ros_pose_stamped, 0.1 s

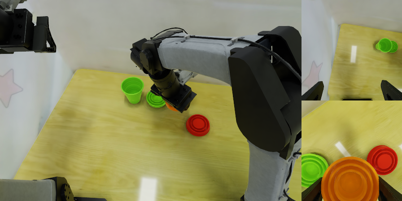R 315 -53 77, 19 -29 -94, -67 -74 9, 77. L 275 277 315, 45 -1 -89, 3 -100 3, 92. Camera -48 0 594, 57 5 -82, 5 -100 -2
right_pose: {position: {x: 0.3149, y: -0.0534, z: 0.0767}, orientation: {x: 0.921, y: -0.346, z: 0.145, w: 0.106}}
right_gripper: {position: 0.0766}
left_pose: {position: {x: 0.2753, y: 0.2773, z: 0.3155}, orientation: {x: 0.972, y: 0.017, z: 0.232, w: 0.011}}
left_gripper: {position: 0.0922}

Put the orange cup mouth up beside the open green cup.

right_pose: {position: {x: 0.2893, y: 0.0144, z: 0.0715}, orientation: {x: 0.946, y: -0.240, z: 0.204, w: 0.079}}
right_gripper: {position: 0.0607}
left_pose: {position: {x: 0.2754, y: 0.2773, z: 0.3156}, orientation: {x: 0.972, y: 0.017, z: 0.233, w: 0.011}}
